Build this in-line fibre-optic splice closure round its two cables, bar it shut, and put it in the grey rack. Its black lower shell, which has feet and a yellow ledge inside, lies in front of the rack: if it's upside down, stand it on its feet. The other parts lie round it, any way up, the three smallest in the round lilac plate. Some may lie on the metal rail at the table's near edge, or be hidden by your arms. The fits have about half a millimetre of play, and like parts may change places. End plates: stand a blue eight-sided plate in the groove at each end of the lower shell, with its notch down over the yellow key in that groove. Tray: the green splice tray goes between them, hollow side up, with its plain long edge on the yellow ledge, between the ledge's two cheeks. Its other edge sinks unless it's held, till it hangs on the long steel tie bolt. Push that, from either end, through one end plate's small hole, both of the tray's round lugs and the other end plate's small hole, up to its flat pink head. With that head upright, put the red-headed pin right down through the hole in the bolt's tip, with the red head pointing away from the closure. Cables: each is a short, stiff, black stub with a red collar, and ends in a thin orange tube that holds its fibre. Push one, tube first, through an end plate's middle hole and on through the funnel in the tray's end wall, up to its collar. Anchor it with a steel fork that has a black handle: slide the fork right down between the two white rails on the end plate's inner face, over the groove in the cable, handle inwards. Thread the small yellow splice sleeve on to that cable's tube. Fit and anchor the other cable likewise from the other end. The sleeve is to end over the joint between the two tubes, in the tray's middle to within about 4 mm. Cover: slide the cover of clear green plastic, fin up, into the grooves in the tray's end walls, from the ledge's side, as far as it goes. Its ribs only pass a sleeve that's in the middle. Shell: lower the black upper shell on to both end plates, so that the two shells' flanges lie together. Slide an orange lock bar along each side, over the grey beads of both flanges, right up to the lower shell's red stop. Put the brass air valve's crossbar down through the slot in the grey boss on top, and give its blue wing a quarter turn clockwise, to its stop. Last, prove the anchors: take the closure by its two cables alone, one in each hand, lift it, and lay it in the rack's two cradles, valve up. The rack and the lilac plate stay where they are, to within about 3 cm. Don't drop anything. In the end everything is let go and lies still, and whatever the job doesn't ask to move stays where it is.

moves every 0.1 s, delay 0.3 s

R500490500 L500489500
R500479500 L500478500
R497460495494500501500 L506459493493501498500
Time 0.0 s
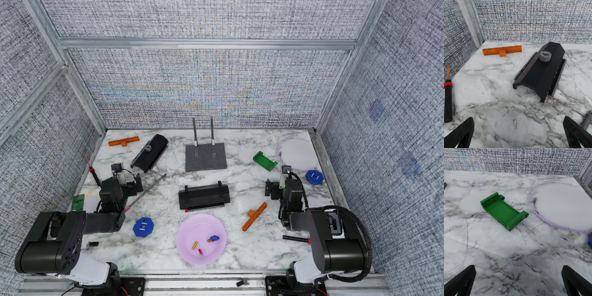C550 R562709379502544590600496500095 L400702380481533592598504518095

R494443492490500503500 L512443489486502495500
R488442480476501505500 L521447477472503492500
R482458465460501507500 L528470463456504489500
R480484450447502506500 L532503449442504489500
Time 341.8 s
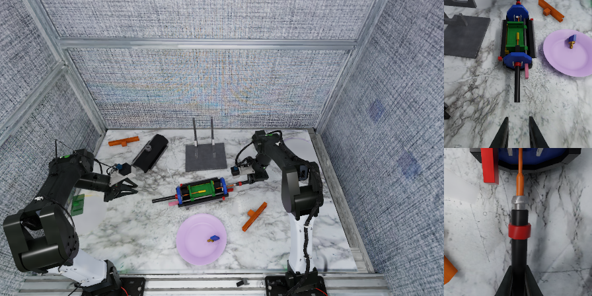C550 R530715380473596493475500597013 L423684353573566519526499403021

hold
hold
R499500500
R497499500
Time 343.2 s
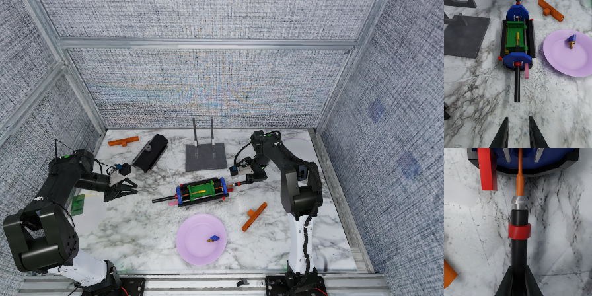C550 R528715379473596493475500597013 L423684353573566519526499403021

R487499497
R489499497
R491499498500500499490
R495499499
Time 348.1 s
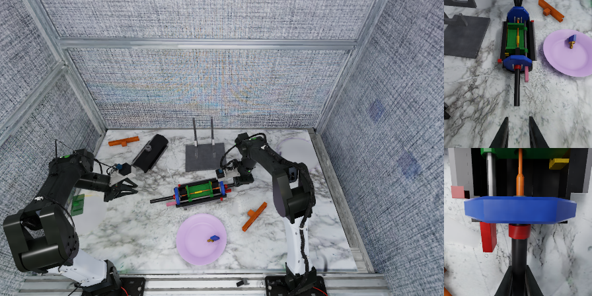C550 R515715376471596493475500597014 L423684353573566519526499403021

R492500497
R495500498
R498500498
R498500499
R498500499
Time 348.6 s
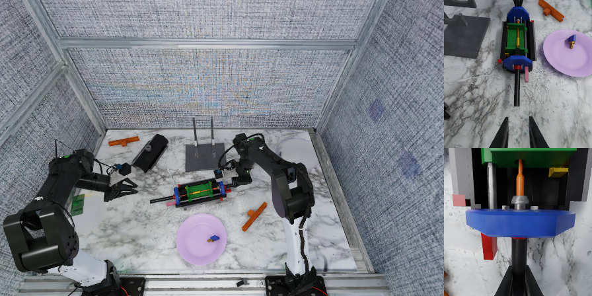C550 R513715375471596493476500597014 L423684353573566519526499403021

R498500499
R498500499
R498500499
hold
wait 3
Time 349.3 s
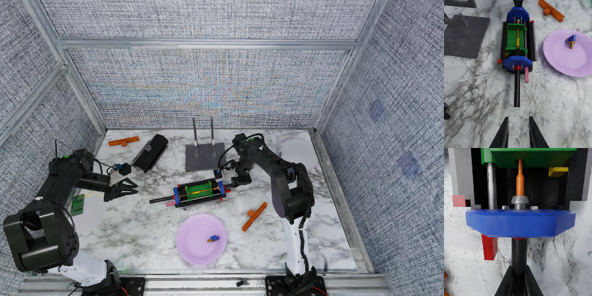C550 R513715375472596493476500597014 L423684353573566519526499403021

hold
hold
R500500499500500500518
R501500500500500500518
R502501500500501500510
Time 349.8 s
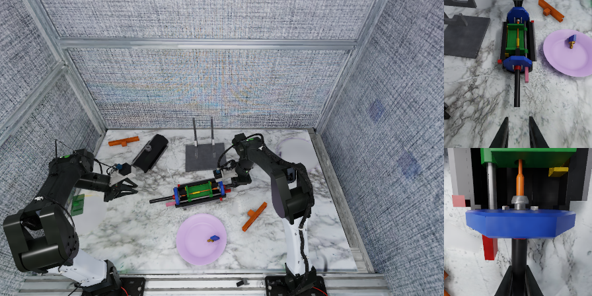C550 R513715375472596493476500597014 L423684353573566519526499403021

R506501502
R508489503
R508478503
R508464491498505497500
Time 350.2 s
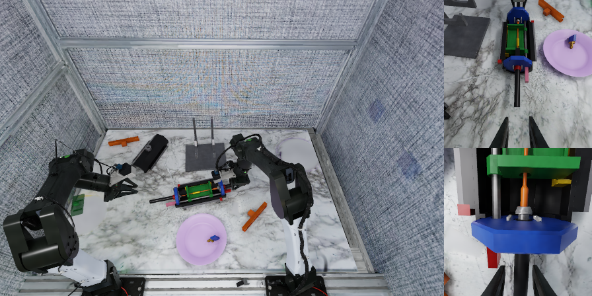C550 R511714374472596493474500597031 L423684353573566519526499403021

R509454478495508495500
R511462450490514488500
R513474429486519481500
R516490415484522474500
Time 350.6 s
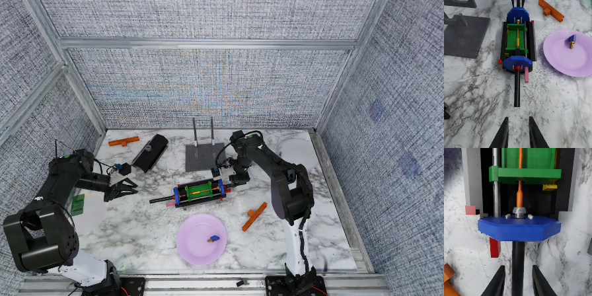C550 R510710375471596494475499597031 L423684353573566519526499403021

R520502411484524470500
R522508415489522467500
R522510418494520466500
R506511426502514466500
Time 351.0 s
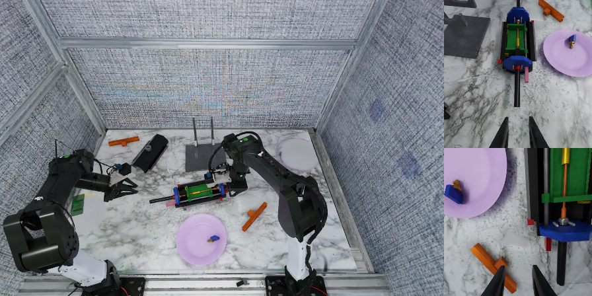C550 R508697353482598488487510599031 L423684353573566519526499403021

R490512433508509466500
R492515435512502470500
R504519435514498473500
R526521442514495478500
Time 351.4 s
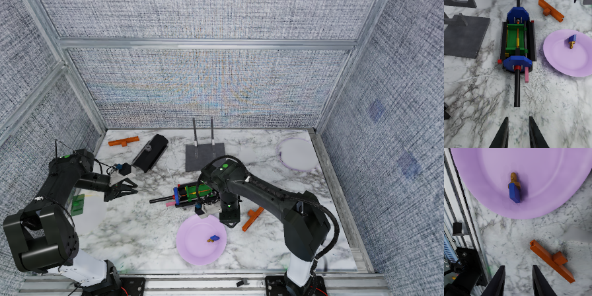C550 R506698324508598483499517599031 L423684353573566519526499403021

R540520447514492482500
R543517459513489489500
R535515467511486496500
R521520482509488499500
